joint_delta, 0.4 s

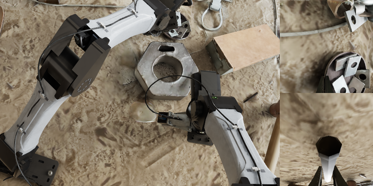R joints 17 85 46 -50 15 -80, 235 -204 31, 10 -25 -96, 99 13 7, 20. L joints -26 136 109 -36 -7 -53, 517 -3 23, 46 -10 -88, 41 -86 31, 4. Camera -2 4 851, 32 -2 -95, 30 -95 12

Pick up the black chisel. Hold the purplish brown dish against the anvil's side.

R500515457516526502480 L500500500500500500496
